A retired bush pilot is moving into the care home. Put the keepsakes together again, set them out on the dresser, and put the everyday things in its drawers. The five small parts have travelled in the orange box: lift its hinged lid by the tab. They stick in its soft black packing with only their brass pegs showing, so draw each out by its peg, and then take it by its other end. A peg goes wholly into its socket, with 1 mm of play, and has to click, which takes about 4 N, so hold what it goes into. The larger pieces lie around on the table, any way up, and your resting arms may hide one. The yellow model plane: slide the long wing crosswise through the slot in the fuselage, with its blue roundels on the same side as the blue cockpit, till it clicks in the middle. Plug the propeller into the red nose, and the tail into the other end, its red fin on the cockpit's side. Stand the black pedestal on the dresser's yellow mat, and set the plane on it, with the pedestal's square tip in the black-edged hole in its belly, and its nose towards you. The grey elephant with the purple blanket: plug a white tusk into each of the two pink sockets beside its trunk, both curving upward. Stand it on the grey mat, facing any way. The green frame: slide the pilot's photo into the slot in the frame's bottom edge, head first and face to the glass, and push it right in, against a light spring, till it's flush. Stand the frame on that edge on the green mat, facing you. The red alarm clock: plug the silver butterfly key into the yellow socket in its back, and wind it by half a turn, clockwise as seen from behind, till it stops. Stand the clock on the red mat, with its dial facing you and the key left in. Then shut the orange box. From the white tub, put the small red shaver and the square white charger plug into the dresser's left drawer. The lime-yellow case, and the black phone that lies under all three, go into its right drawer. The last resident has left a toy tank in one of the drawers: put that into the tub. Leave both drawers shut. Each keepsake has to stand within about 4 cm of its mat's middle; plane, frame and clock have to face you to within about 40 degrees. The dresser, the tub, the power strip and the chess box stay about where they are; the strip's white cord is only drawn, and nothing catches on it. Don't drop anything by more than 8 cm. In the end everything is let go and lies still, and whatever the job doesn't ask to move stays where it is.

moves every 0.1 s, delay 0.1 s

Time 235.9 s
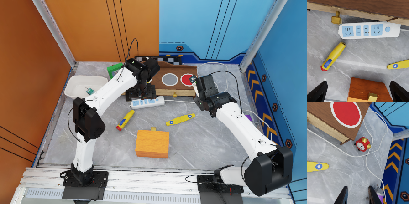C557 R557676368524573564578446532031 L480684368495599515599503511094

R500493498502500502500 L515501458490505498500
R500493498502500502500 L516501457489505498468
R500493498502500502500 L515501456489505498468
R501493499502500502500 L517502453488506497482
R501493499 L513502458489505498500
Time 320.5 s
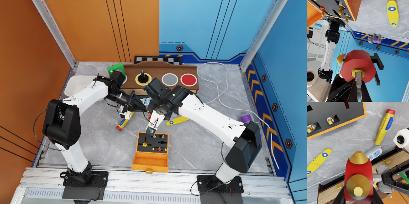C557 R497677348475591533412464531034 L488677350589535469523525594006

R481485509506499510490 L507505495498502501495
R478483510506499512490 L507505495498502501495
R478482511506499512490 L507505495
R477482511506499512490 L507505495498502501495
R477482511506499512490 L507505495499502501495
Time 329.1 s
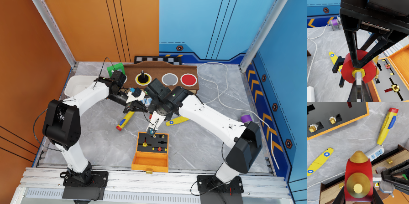C557 R498678348476591533412465532034 L488679350588538470468497405006

R497498500
R497498500
R497499500500499500490 L500500500501500500523
R498499500 L500500500501500500523
R499500500 L500500500501500500518
R506503497498501497490 L498501502
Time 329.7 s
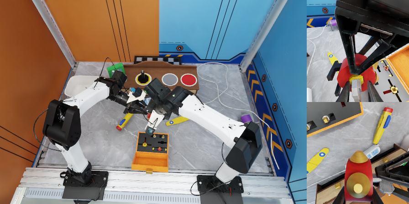C557 R496677349473590535413462531034 L489679349587537469468496405027

R508504496498501496490 L491499505
R508504496498501496490 L486497506
R508505496498501496490 L476493509
R510506495497501495490 L468493510
R513508493496501493490 L470498507
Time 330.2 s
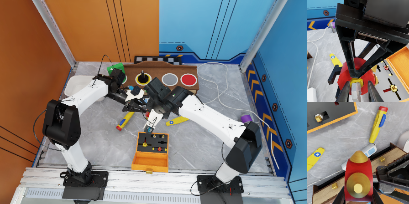C557 R494676350470588537414458529034 L487675351588537469467499405028

R516509491495501492490 L477503501497500502500
R517510492495501492490 L486506495496501502500
R518510492495502492490 L491507497497501502500
R525510500491505493490 L493507499497500502500
R531511506487508495490 L493507501497499502500
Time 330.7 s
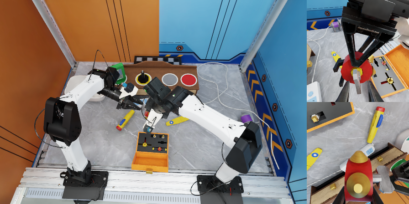C557 R493675350468587537414457529034 L481674352588537469467499406028

R539511514481513498490 L493507501498499502500
R544510519478516500490 L493507501498499502500
R543509518476516503490 L493507502498499502500
R541508513474516505490 L494507502497498502500
R537507509474515508490 L494507502497498502500
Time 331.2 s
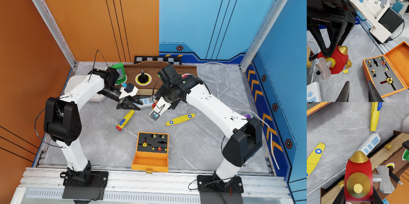C557 R503675361466589532423454545034 L481674352588537468466499406028

R534506508473515509490 L494507502497498502500
R531505507473515511490 L494507502498498502500
R529504507473516512490 L494507502498498502500
R528503506474516514490 L494507502498498502500
R526503506474516515490 L493507502498498502500
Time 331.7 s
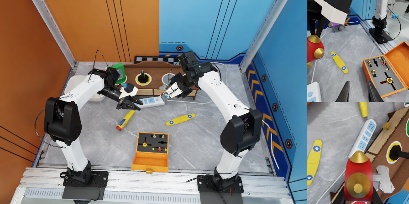C557 R515675374455586525444452567034 L481674352588537468466499406028

R524502506474516516490 L493507502498498502500
R522502507473516517490 L494507502498499502500
R521503507473516517490 L494507501498499502500
R521503507473516518490 L494507501497499502500
R520503507473516519490 L494507501497499502500
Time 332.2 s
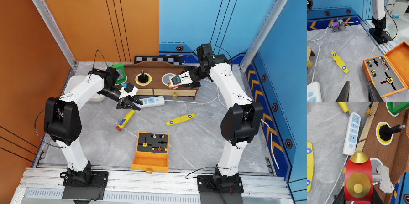C557 R526673387441577524473453584034 L481674352588537469467499406028

R519503507473516520490 L494507501497499502500
R519503509472516521490 L494507501
R518503510472516522490 L494506502
R518503511472516522490 L495505501
R519503511472516523490 L496505501
